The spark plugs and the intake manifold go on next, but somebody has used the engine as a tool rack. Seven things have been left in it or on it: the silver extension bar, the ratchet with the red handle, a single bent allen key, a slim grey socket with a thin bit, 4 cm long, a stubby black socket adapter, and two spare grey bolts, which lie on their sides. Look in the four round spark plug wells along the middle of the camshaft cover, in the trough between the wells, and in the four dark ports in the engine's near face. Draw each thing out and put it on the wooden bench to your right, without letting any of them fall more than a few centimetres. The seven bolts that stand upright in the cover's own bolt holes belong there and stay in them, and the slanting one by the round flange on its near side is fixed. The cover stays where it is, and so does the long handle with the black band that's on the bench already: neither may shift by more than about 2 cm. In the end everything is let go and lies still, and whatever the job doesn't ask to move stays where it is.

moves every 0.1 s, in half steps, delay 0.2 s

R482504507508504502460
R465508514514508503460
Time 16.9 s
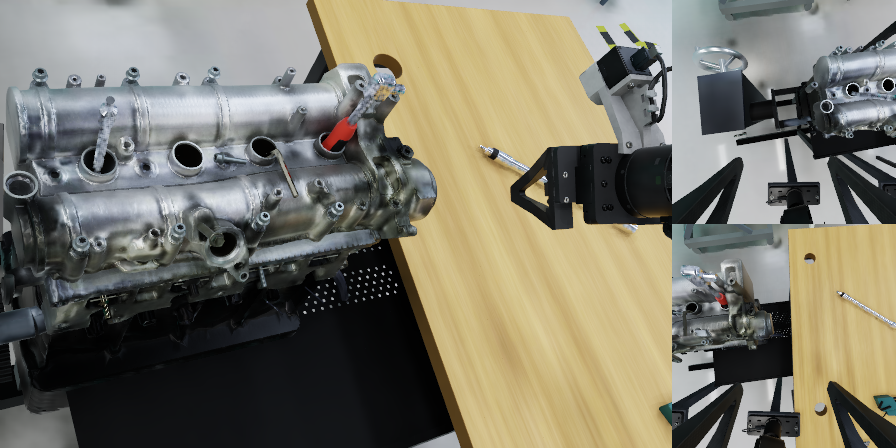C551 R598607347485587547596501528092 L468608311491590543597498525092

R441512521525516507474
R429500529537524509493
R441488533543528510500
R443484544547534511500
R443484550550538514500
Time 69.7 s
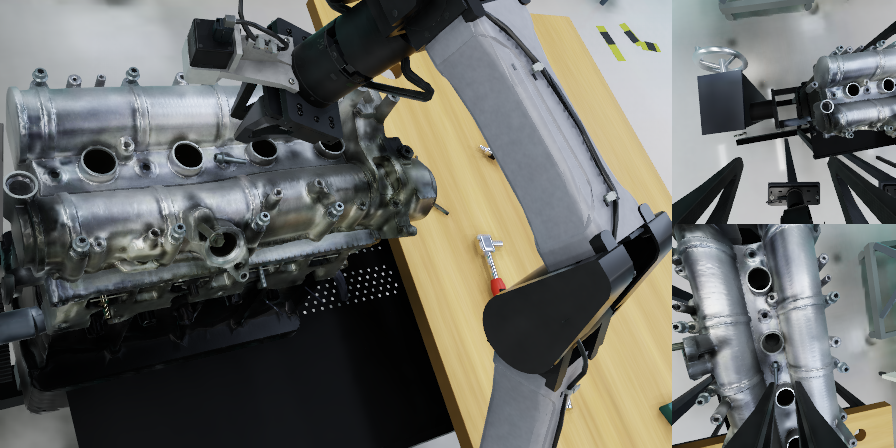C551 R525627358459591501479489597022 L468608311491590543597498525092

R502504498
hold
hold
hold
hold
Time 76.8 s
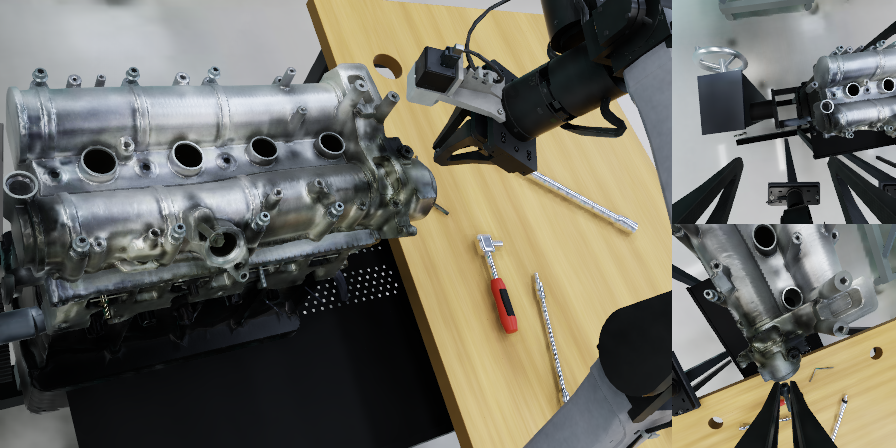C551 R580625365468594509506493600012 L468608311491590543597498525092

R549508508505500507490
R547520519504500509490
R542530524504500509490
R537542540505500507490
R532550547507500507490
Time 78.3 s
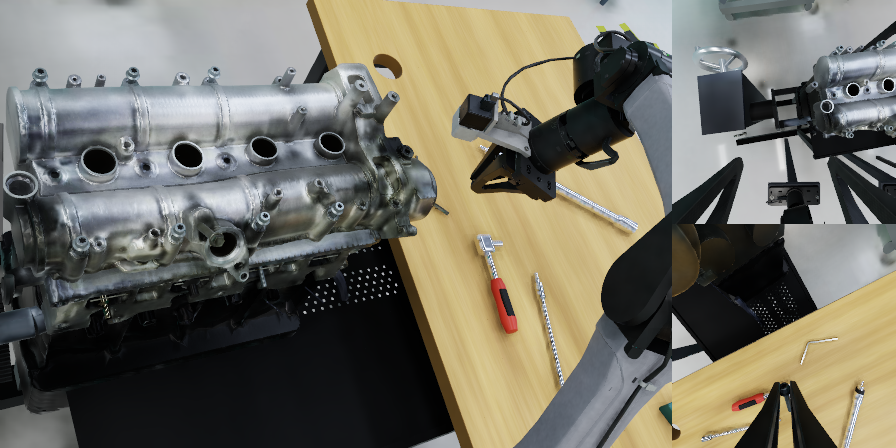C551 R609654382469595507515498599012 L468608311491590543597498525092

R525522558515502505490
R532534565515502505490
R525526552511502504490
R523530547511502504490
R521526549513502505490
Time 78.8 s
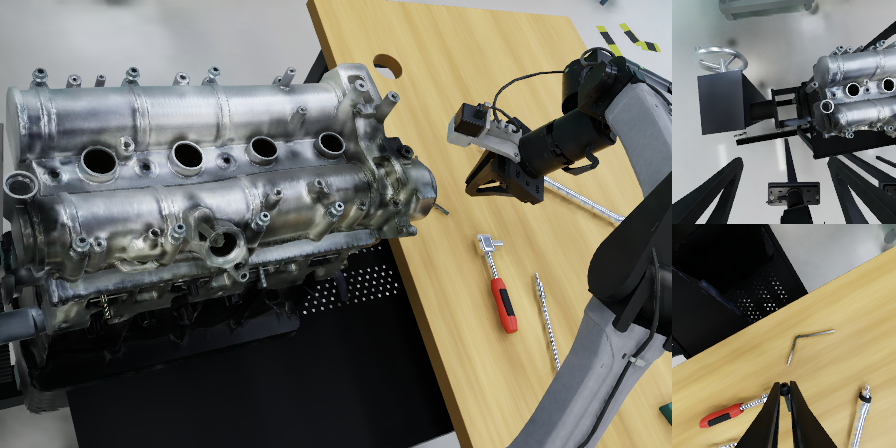C551 R614663389470595508517497598012 L468608311491590543597498525092

R524528554513502505490
R522524543511502504490
R516520534511500504490
R509512528511500504490
R505510527511500504490
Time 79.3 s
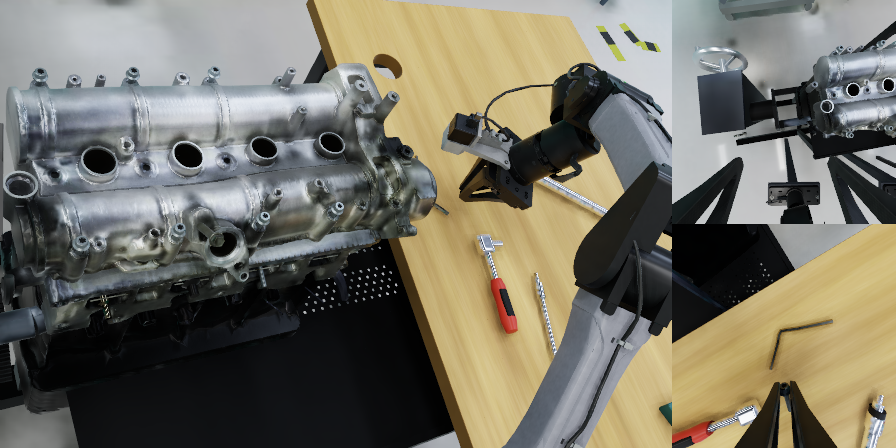C551 R619675395470595508519498598012 L468608311491590543597498525092

R506512524511500504490
R506510522511500504490
R504508519509500504490
R504512513507500505490
R500516508505500505490
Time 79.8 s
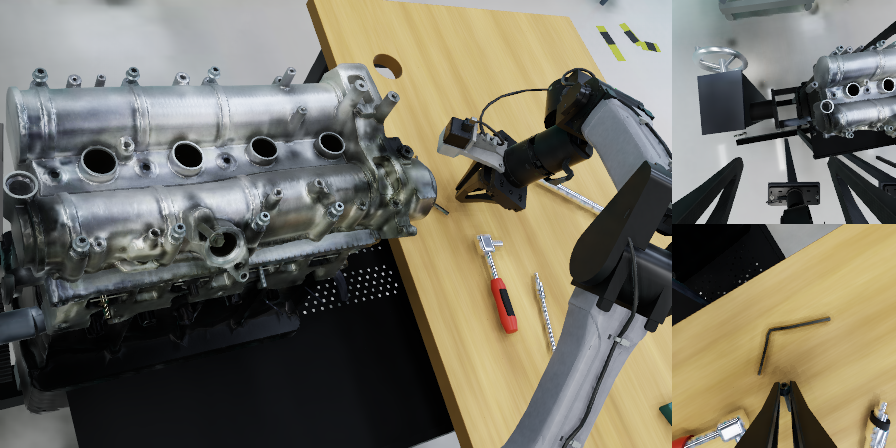C551 R620679398470595510520495598012 L468608311491590543597498525092

R501518506505500505490
R501512504505500505490
R501506504505500507490
R499502504505500507490
R499500504505500507490
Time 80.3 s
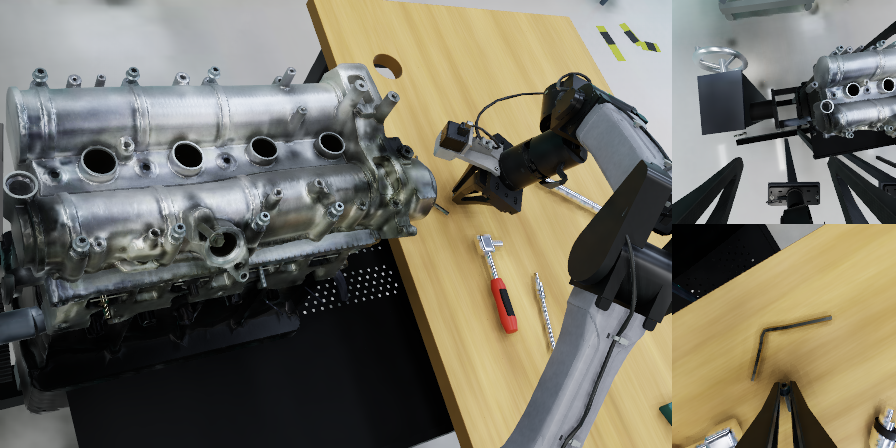C551 R620681398471595511520494598012 L468608311491590543597498525092

R499500504503500507490
R497500504503500507490
R498500502503498505490
R498498502503498505518
R498496502504498503518
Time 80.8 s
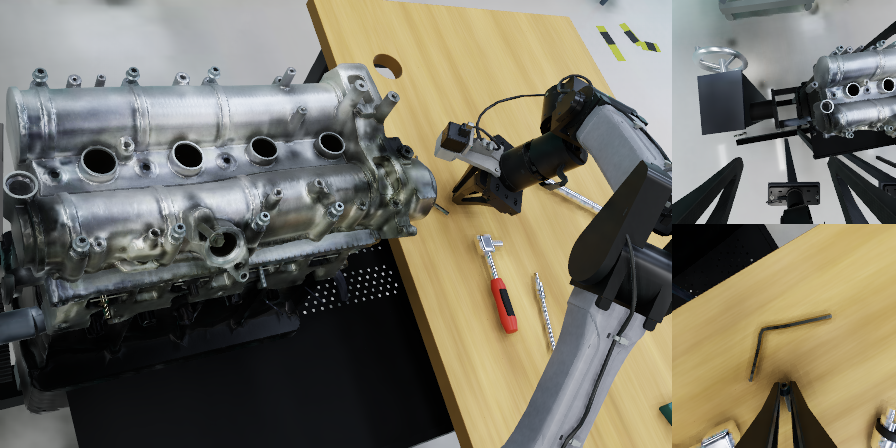C551 R620682399470595512520494598012 L468608311491590543597498525092

R498496502502500502514
R500496502
R500496500
R500496500
hold
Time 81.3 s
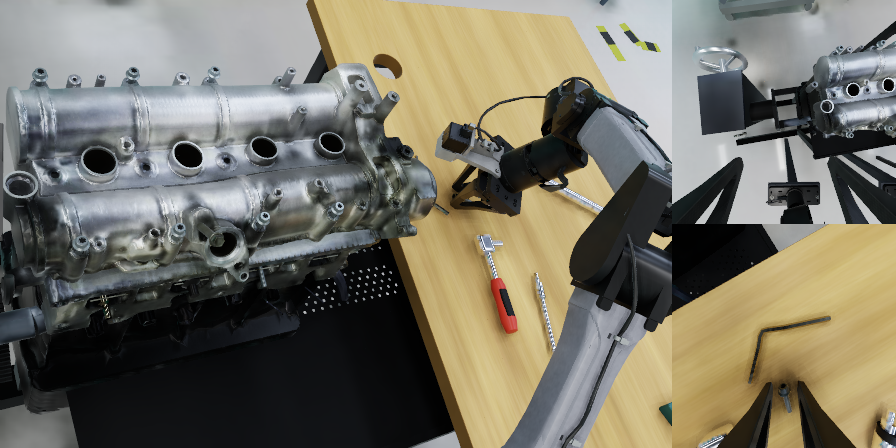C551 R620682399468594513519494598028 L468608311491590543597498525092

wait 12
R502480498
R505464497
R502432480502502500500
R501402464
R491380433507506505500
R479370408509510508500
R472392403508512512500
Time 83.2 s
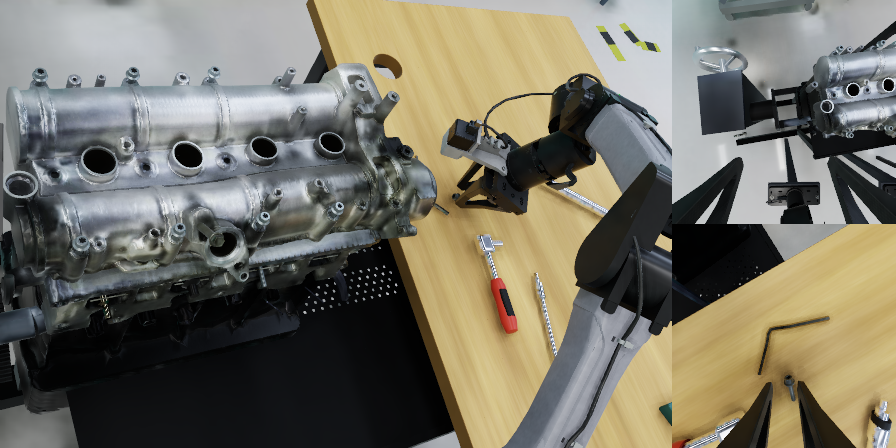C551 R620676396467594513520494598028 L468608311491590543597498525092

R471416419510512512500
R472440433510512512500
R472456435511514514500
R469458437515516515500
R471458441517518516500
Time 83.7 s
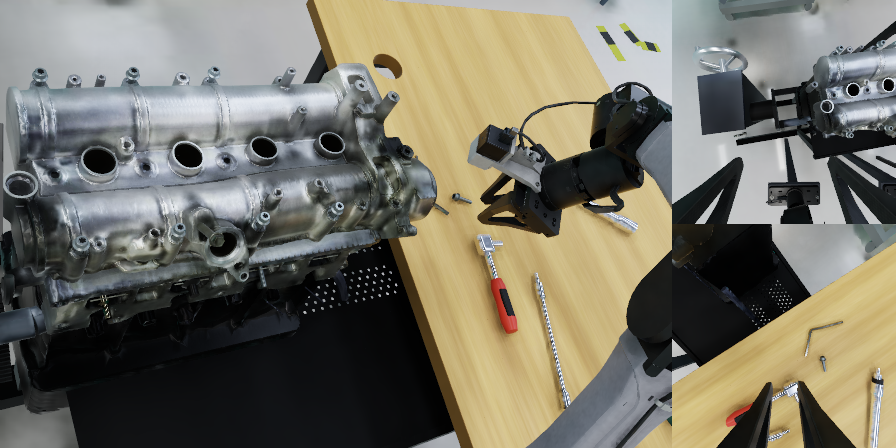C551 R616660378464592516525493597029 L468608311491590543597498525092

R468462445521520516500
R466472446523520517500
R464480444523520519500
R463484448525522519500
R463488450526524521500
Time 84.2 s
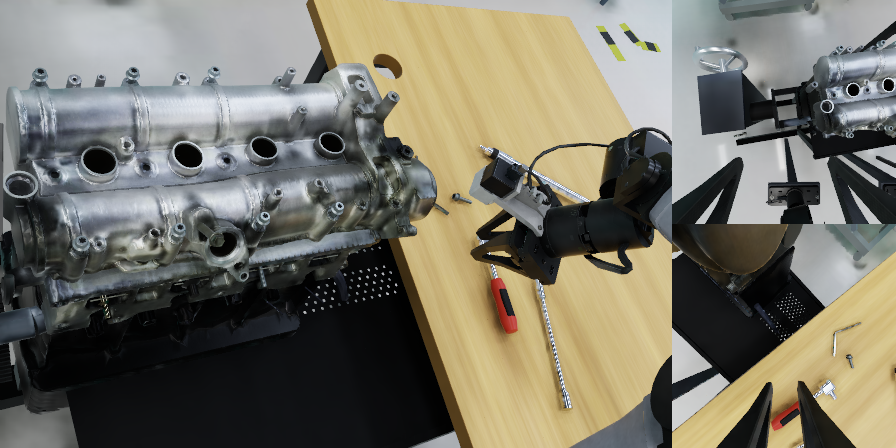C551 R608656359457587525536492593029 L468608311491590543597498525092

R460490452526524521500
R453490456526524523500
R448490461528526526500
R451490470526524523500
R441490478526524525500
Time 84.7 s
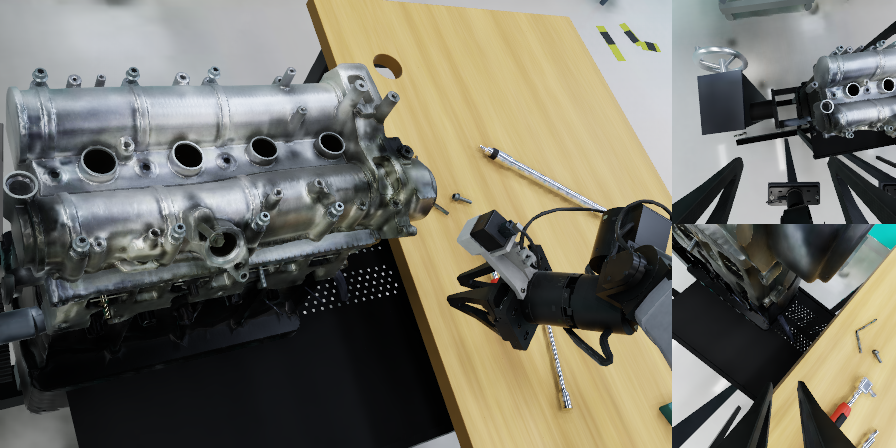C551 R600657343452579538550489586029 L468608311491590543597498525092

R430488484527526528500
R437488490524524525500
R435484498525528527500
R435484510525534527500
R442488513524534525500
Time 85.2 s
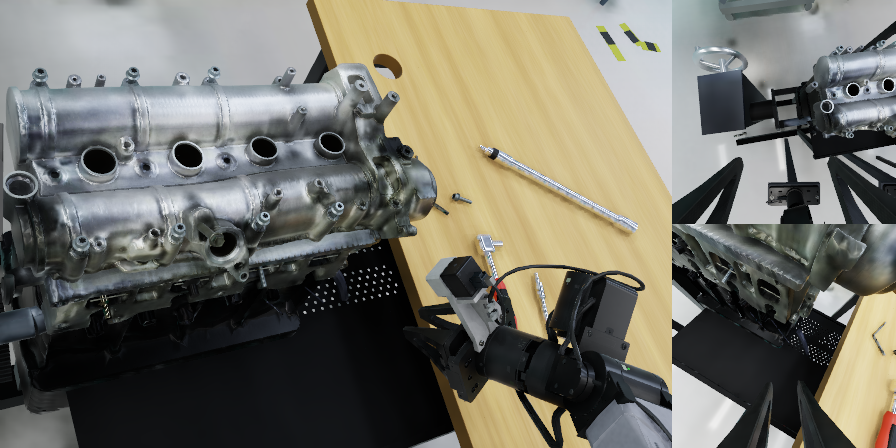C551 R587659333448567552562488578029 L468608311491590543597498525092

R445480522523540527500
R445472532527546528500
R448470535527546528500
R448466539532552533500
R450454547536558537500
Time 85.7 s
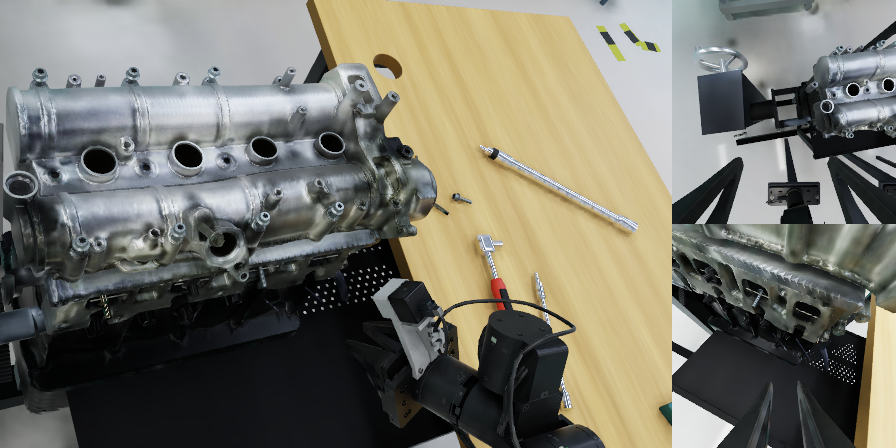C551 R570664326444558559567490573029 L468608311491590543597498525092

R449452543535554539500
R454438546536554544500
R462422550540552548500
R465420544538546548500
R468420537534538547500
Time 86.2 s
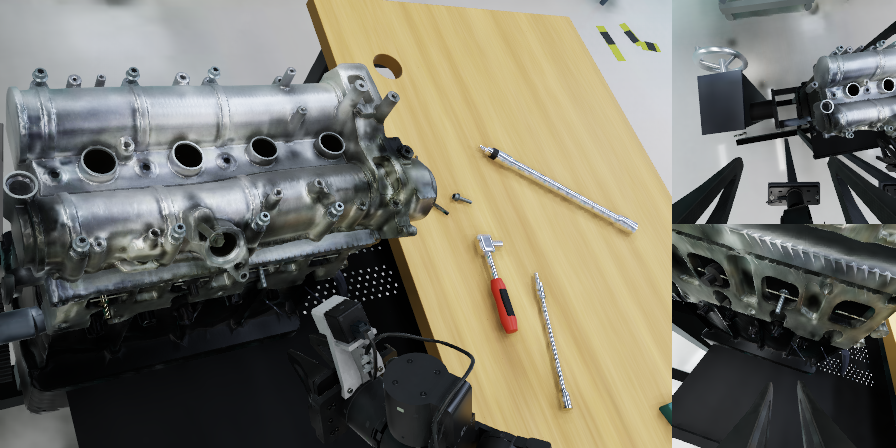C551 R558670325453553570578488562029 L468608311491590543597498525092

R474424532530534545500
R476428528527528540500
R475434524523524537500
R475436522522522535500
R472438519520520534500
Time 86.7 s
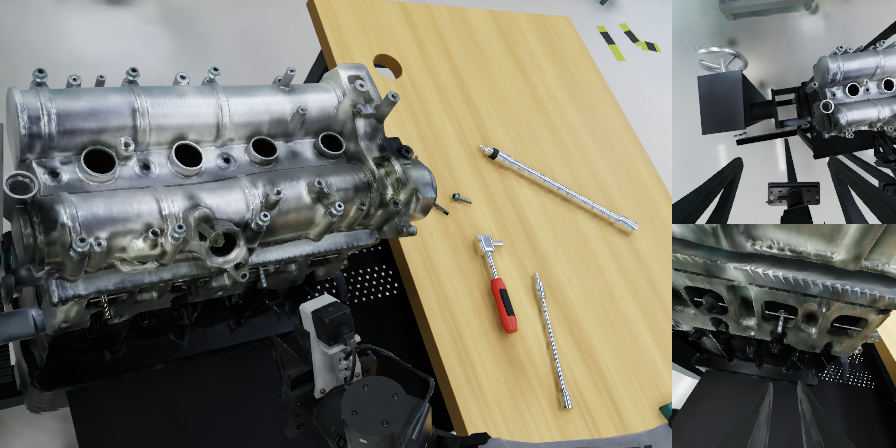C551 R554668327458541581586489550029 L468608311491590543597498525092

R472440517518518534500
R479444516516516532500
R485446515513514527500
R489450514512514525500
R489452514512512523500
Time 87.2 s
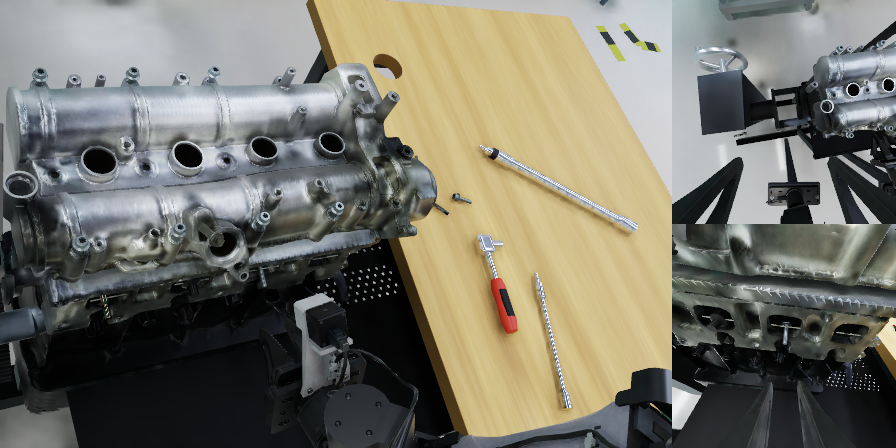C551 R550667328460535585589492546029 L468608311491590543597498525092

R491456513510510520500
R492458511510510520500
R492464509509508518500
R493472507508506514500
R497482506504504509500
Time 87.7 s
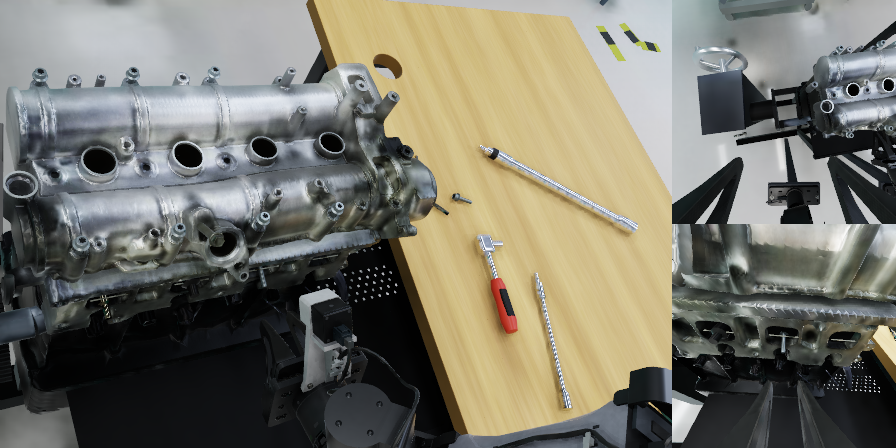C551 R550664329461530587590495542029 L468608311491590543597498525092

R500492502
R500500500
R498504498
R498504498
R500506498
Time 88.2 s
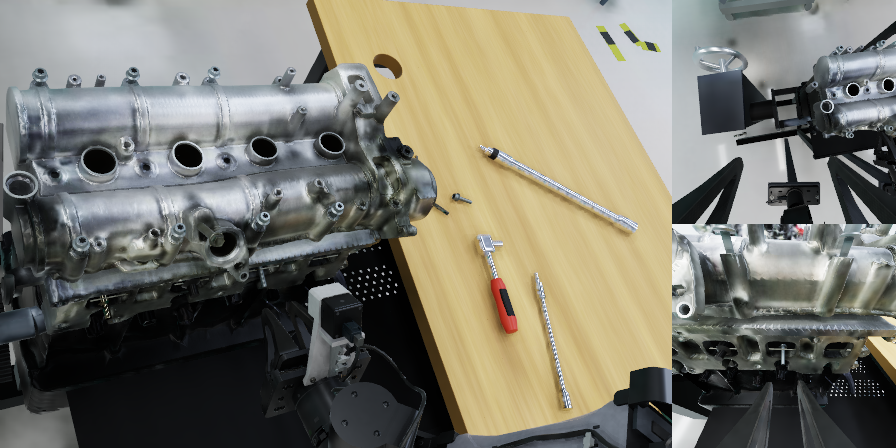C551 R549660330462525589592499540029 L468608311491590543597498525092

R500504500
R500504500
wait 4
R497504507
R493504515
R485502524
R482496529
R480492529
R484492521502494500500
R484492517502494500500
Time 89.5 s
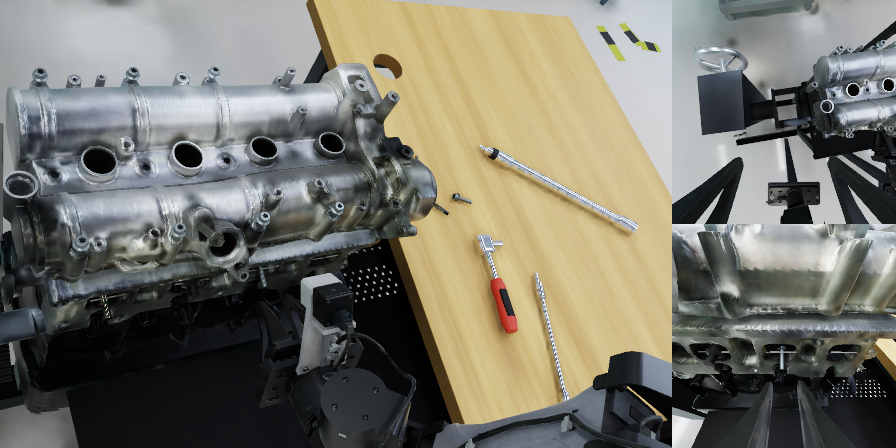C551 R548662332463527589592499539029 L468608311491590543597498525092

R487492516502494500500
R487494516
R489494514
R488496512
R489494512
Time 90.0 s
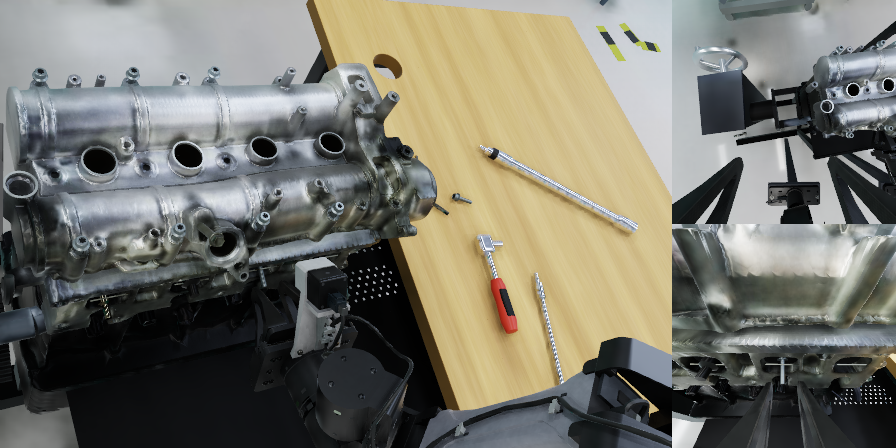C551 R546662336463528589592499539029 L468608311491590543597498525092

R492494511
R493492507
R493492505
R495492503
R495492503
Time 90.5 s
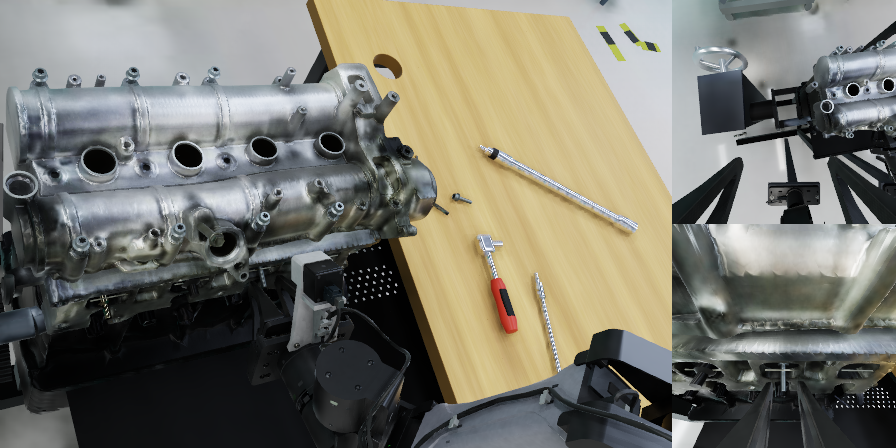C551 R545662338462528588592500540029 L468608311491590543597498525092

R495494503
R497494504
R498496502
hold
hold
hold
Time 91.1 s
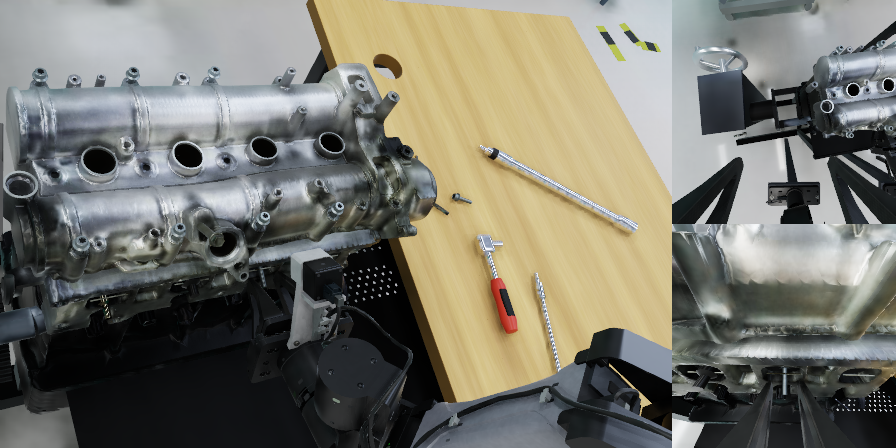C551 R545661338461527588591499541029 L468608311491590543597498525092

hold
R500500500500500500471
R500500500500500500471
R500500500500500500491
hold
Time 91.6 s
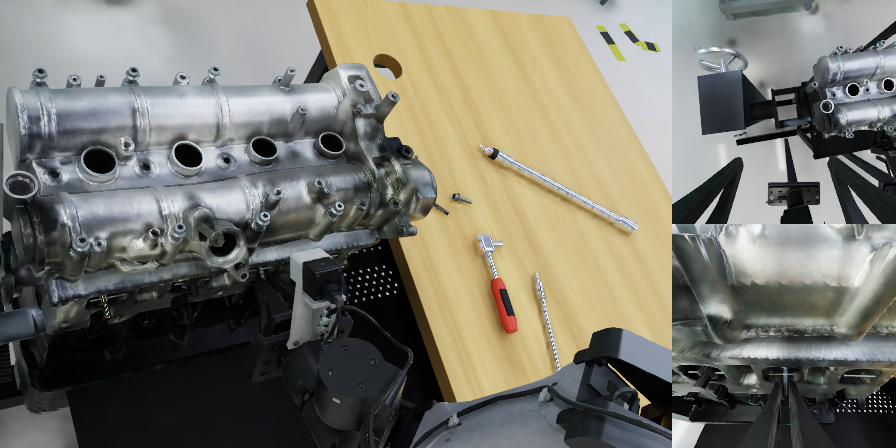C551 R545661338461527588591499541010 L468608311491590543597498525092

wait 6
R507500487
R511498476
R524498450
R540496430
R570496442496508499496
R594500467493514497496
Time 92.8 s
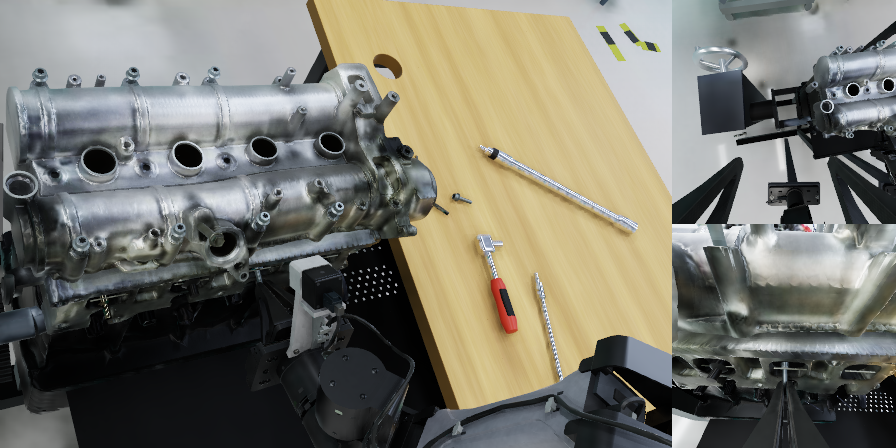C551 R544660334458525587590499543005 L468608311491590543597498525092

R613514497487522491496
R618534513481524484496
R619554519474524477496
R585566504472512474496
R578574499468508474496
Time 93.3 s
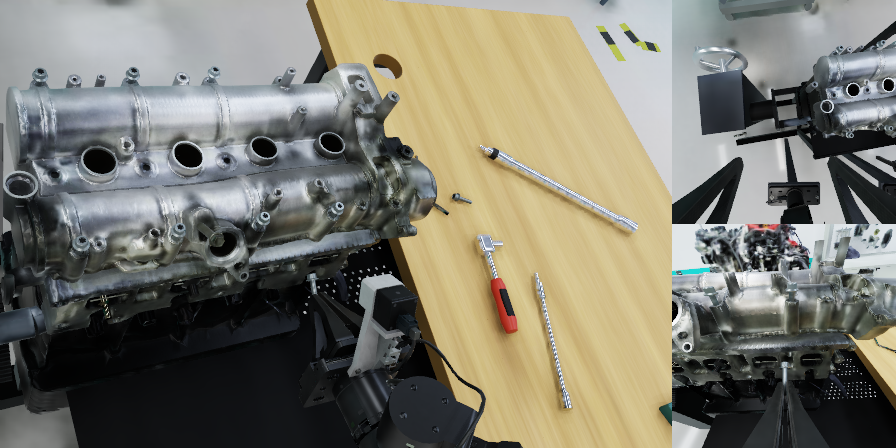C551 R559651332464521591593507536005 L468608311491590543597498525092

R580578499464508475496
R595570506461514478496
R562552498470506484496
R553550500470500484496
R551540510474500487496
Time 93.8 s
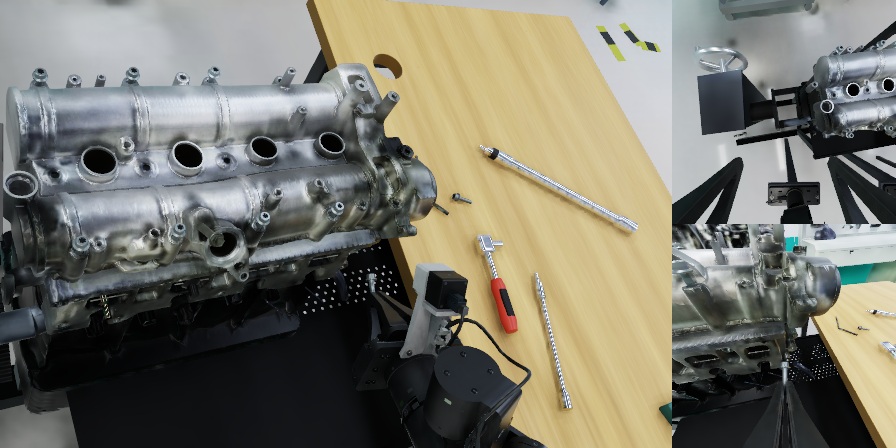C551 R577656337479534592598505521005 L468608311491590543597498525092

R569530524475506491496
R561524530479502494496
R550520536482496497496
R541522539482492497496
R533508551492490498496
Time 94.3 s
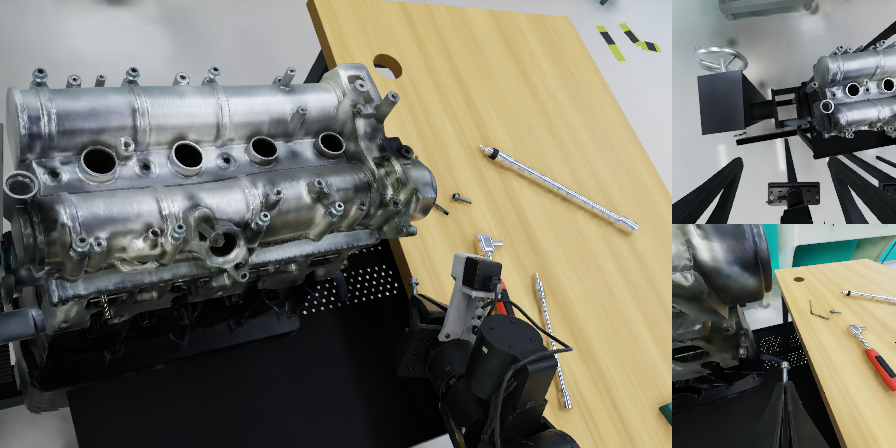C551 R593662342492549587600501509005 L468608311491590543597498525092

R530492567504488501496
R532484577510490502496
R517476558512488502496
R516470562516488501496
R523474570516490501496
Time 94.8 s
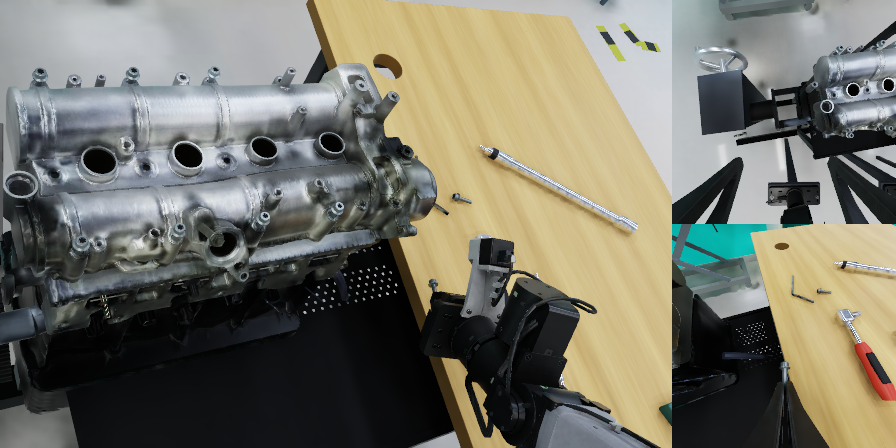C551 R604671349495562578600501505005 L468608311491590543597498525092

R538492577508494500496
R523490558508494500496
R522488557510494500496
R522494553510494500496
R531506553506496499496
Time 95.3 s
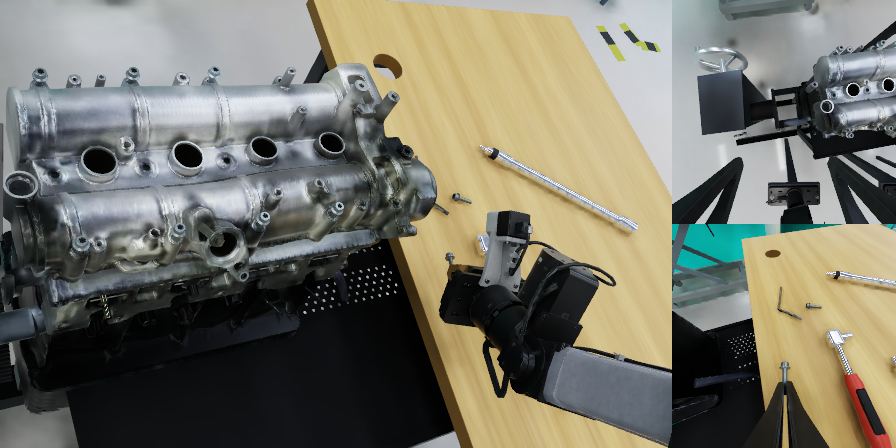C551 R611671362494560579600501506005 L468608311491590543597498525092

R521502541506496499496
R508504530506494499496
R502508523506496501496
R503514517504496501496
R504512513
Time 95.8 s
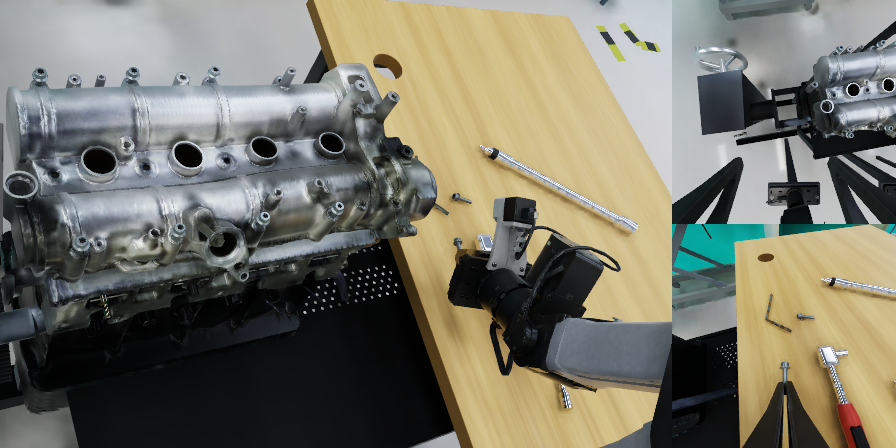C551 R616674369494560580600501507005 L468608311491590543597498525092

R503506515506498501496
R501500515506498501496
R500502512506498501496
R498504508506498501496
R497510506
